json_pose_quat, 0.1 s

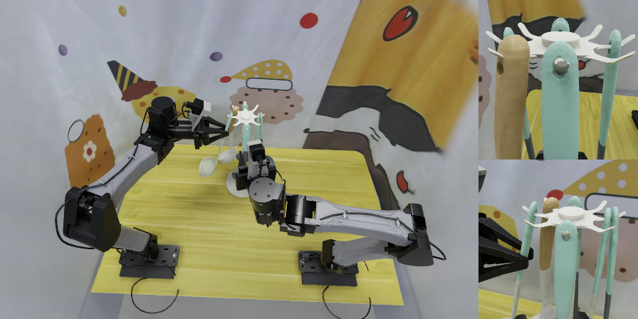R 205 -15 375, 96 26 -8, 26 -96 1, 33. L 303 56 350, 8 -99 -7, -100 -9 3, 19. Camera -165 0 926, 54 1 -84, 4 -100 1
{"right": {"position": [0.205, -0.015, 0.375], "rotation": [0.088, -0.729, -0.100, -0.671], "gripper": 0.033}, "left": {"position": [0.303, 0.056, 0.350], "rotation": [0.468, 0.545, -0.488, 0.496], "gripper": 0.019}}

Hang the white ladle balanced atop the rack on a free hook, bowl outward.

{"right": {"gripper": 0.034}, "left": {"gripper": 0.009}}
